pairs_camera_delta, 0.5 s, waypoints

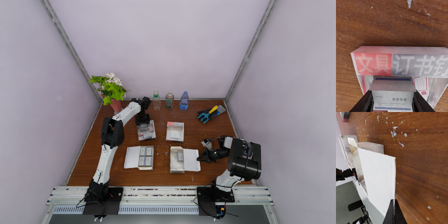R 194 298 841, -76 42 49, 64 50 58, 1. L -184 97 1006, -4 61 79, 98 -14 15, 48. Camera 889, 0 -64 -77

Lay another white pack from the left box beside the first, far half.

R: position x=+0 y=+0 z=+0 rotation rx=+0.0 ry=+0.0 rz=-0.1 grip=-1 | L: position x=+0 y=-8 z=-10 rotation rx=+1.1 ry=+0.5 rz=-0.4 grip=-20
